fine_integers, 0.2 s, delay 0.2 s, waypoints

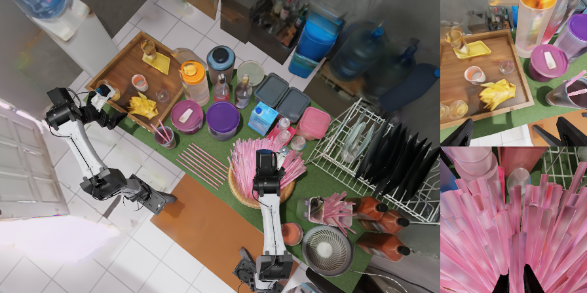R 421 -90 158, 57 -13 -81, -4 -99 13, 16. L 228 532 289, 72 -15 -67, -19 -98 2, 94. Camera 156 2 1264, 17 12 -98, 58 -81 0
42110,-9036,15832,28639,-47,9007,1640,22829,53177,28880,27764,-2493,12217,9416

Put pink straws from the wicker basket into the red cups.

42926,-9174,17767,28517,-212,8969,1410,22835,53082,28883,27714,-2475,12220,9444
